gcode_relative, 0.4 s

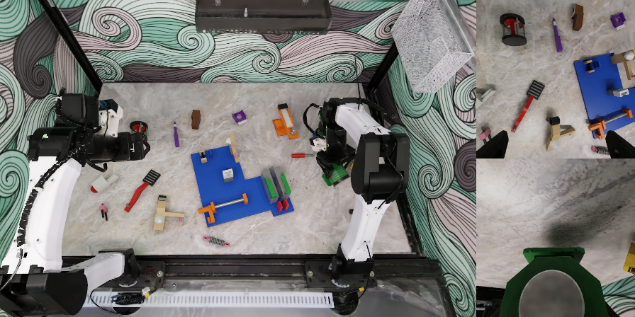R 308 -326 67, -35 -21 -91, 48 -88 1, 58. L 281 279 254, 46 -18 -87, 0 -98 21, 94. Camera -90 0 890, 48 -1 -88, 0 -100 1

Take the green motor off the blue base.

T1 G91 G1 X-3.0 Y0.1 Z-8.8 A0.0 B0.6 C-0.1 S16.6
